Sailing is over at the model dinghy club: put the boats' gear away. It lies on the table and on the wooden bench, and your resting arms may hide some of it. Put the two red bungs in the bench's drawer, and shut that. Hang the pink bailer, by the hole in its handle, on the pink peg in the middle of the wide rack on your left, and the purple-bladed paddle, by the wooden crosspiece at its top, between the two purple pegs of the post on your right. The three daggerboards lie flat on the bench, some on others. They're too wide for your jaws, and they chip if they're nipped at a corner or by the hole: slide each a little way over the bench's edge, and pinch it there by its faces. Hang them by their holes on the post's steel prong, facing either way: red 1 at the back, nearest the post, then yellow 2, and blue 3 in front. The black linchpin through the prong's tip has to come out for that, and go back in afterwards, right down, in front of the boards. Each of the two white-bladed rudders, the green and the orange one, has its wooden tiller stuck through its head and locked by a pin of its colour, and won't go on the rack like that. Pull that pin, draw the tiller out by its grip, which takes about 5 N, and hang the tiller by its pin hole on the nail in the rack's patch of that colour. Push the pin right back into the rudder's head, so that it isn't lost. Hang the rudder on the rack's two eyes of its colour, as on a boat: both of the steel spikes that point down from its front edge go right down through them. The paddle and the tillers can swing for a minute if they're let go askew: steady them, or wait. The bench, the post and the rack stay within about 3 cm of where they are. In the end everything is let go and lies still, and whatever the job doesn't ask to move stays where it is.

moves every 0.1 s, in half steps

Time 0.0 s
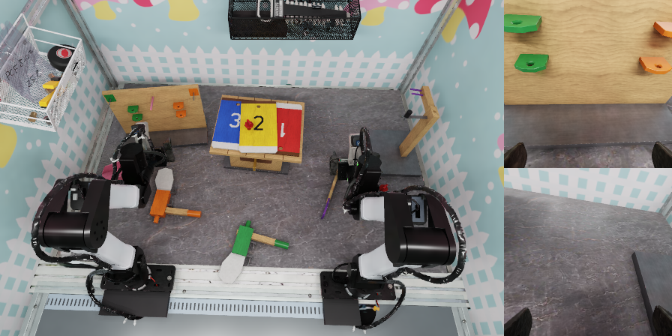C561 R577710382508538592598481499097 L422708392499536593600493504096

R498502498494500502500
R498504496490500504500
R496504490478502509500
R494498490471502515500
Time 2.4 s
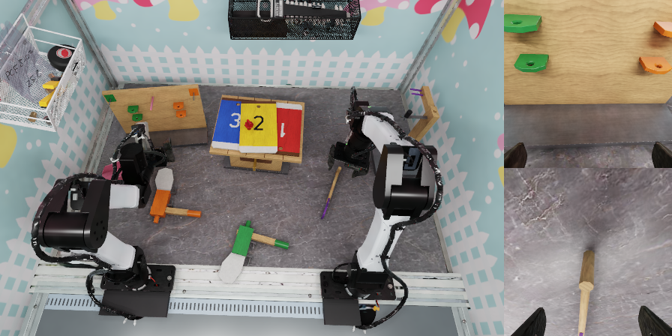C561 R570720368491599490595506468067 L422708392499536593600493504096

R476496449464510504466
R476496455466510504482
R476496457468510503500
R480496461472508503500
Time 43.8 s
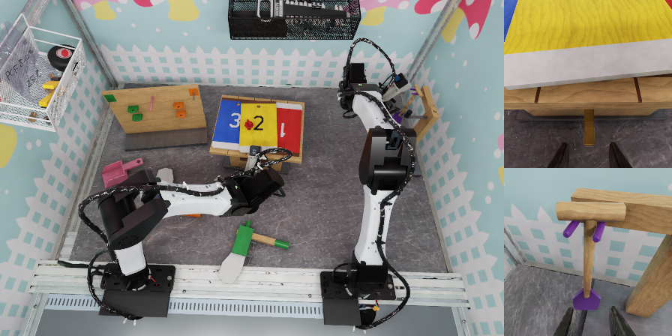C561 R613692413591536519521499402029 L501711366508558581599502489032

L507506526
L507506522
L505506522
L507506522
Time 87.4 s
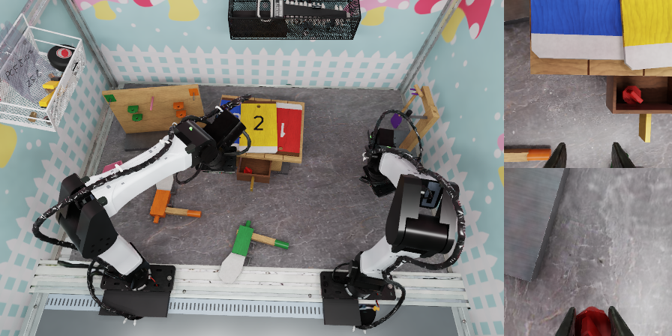C561 R600722357541590513529500404027 L477691360510593537599494490036

R447458482500486504490 L446492506522500493500
R445464474498486504490 L452492508522500493500
R435470469496484506490 L452496508520500495500
R418466464496478506490 L436502503520498495500
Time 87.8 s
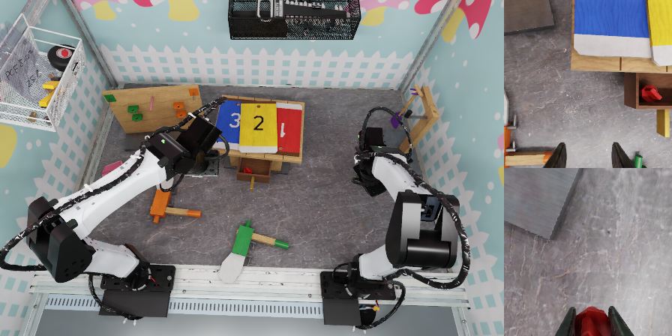C561 R591716355538591517539501408027 L468689358513588545599490490036

R437470469496484506490 L450498504516500495500
R438470465496486506490 L466496508514500495500
R434472463494486506490 L480502509512502497500
R420464462496482506490 L480510505508502498500
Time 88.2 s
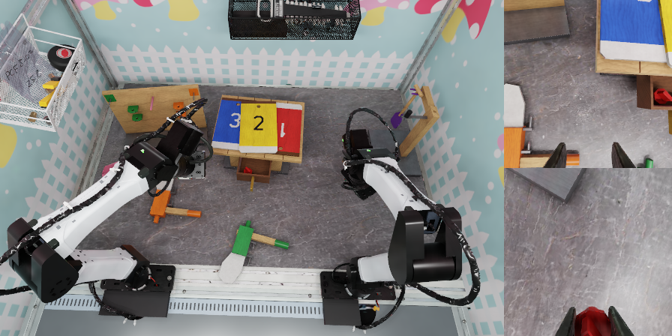C561 R580712352535591520550500413027 L461687358514585551599489491036

R437468469498486506490 L484510503506502498500
R441464469498488506490 L492506506
R437460471498486506490 L502508506
R421452472498482506490 L504512506
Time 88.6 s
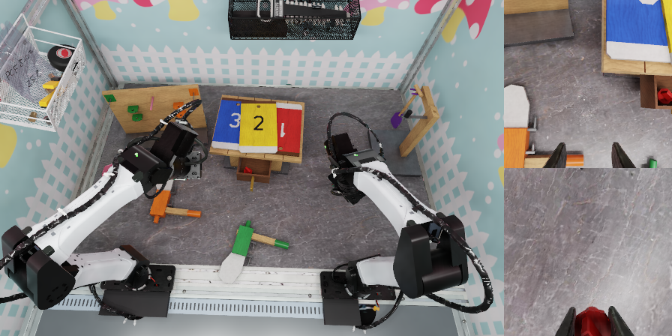C561 R569709347532592522559499419027 L459687358515584553599488491036

R439458477500488506490 L502514506
R443458475498490506490 L502514506
R441460469498488504490 L502512506
R424452465498482504490 L502512506
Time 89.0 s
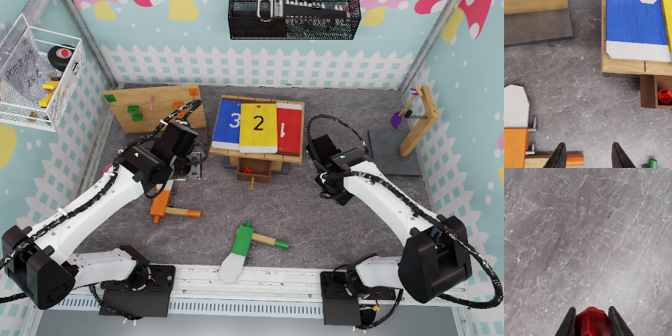C561 R558704345528593525568500426027 L459687358515584553599488491036

R441460473498488504490 L502512506
R447460470498490504490 L502512506
R445462468496488502490 L502512506
R428458465494484502490 L502512506
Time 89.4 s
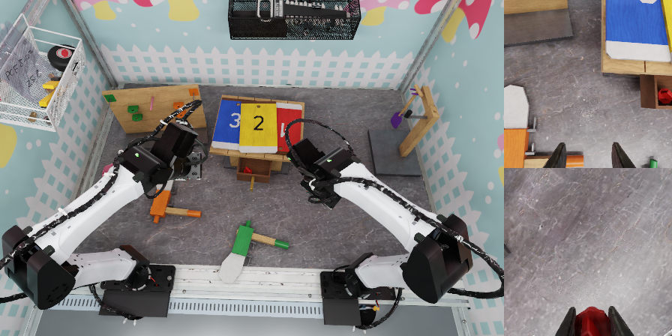C561 R547699341523593528575501434027 L459687358515584553599488490036

R447466472494488502490 L502510506
R447472482494488500490 L502506504
R441476489492482500490 L502502504
R432474495492478500490 L502504502
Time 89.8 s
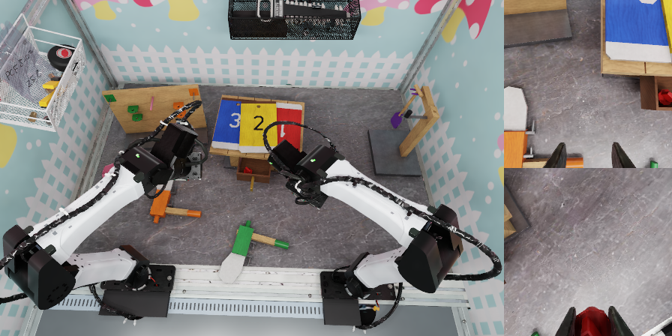C561 R537695340520594529581500442027 L460688358516583553599488490036

R429480513492474502490
R435488529492472500490 L500504502
R434494541490468500490 L500504500
R430496547492464502490 L500504500
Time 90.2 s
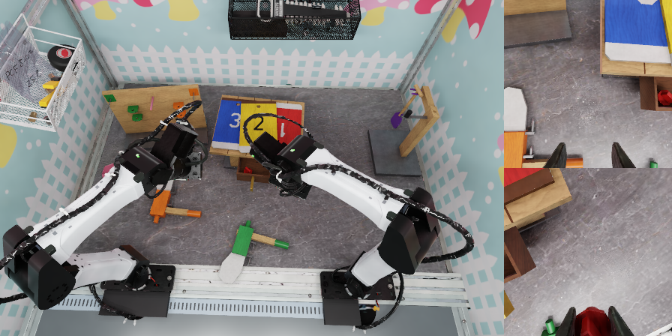C561 R526695346517594528588498453027 L460688358516583553599488490036

R426496553494462504490 L500504500
R429496557496462506490 L500504500
R444494543496470506490 L500504500
R452494538496472506490 L500504500
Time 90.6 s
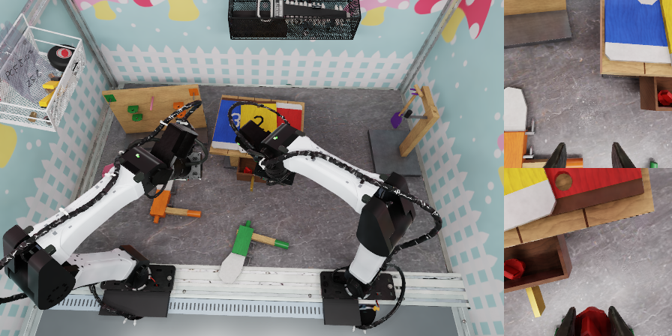C561 R516696353512595528595498468027 L460688358516583553599488490036

R458492536498476504490 L500504500
R456492536498476504490 L500504500
R461494532498480504490 L500504500
R469494525498482504490
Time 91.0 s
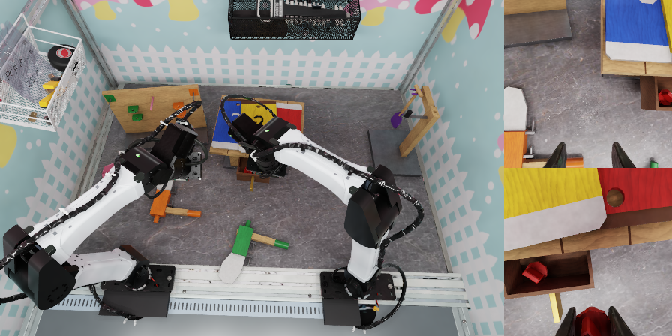C561 R511696359509596528598497478027 L460688358516583553599488490036

R475492521498486506490
R477492517500488506490
R479492517500490506490
R479492517498490504490
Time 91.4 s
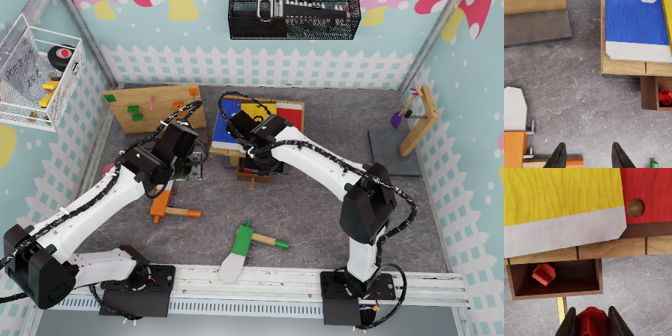C561 R509697361507596528599497484027 L460688358516583553599488490036

R477492517500492504490
R479492517498492504490
R486492509498494504490
R488492507498496504490
